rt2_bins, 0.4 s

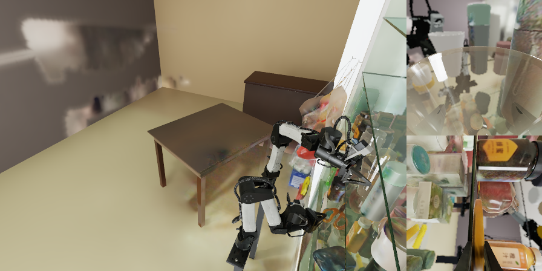R 301 -21 273, 71 70 -6, 5 4 100, 13. L 375 -85 603, 93 -37 -7, -37 -93 -1, 79. Camera 129 -884 1160, -39 74 -54, 89 46 0

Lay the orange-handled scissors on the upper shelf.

0 124 134 137 128 128 128 241 128 128 137 128 128 128 65
